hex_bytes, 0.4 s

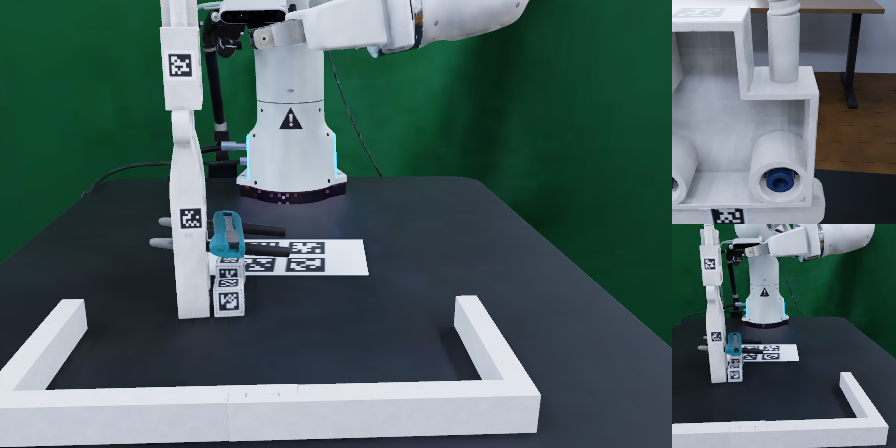R -74 13 675, -97 19 -17, -17 0 99, 76. Camera 279, 0 30 95, 100 -1 0

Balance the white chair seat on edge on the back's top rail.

88380371280460F801000
